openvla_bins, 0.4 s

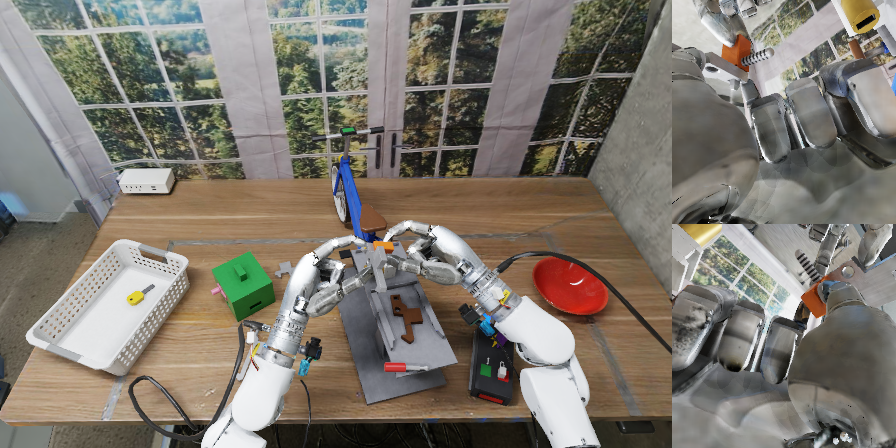R 86 45 707, -100 8 -3, 8 79 -60, 12, tips -33 -155 235, -33 -176 236, -11 -149 138, 9 -149 135, 27 -154 126. L 51 58 694, 96 -29 -6, -17 -72 67, 40, tips -56 143 234, -55 193 234, -27 152 133, -6 155 129, 17 164 122. Camera 850, 0 -70 -71

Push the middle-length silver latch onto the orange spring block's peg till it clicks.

128 128 128 128 128 128 0 128 128 128 128 128 128 128 128 128 128 128 128 128 128 128 128 128 128 128 129 127 151 126 123 129 126 133 128 128 128 128 128 128 128 128 128 128
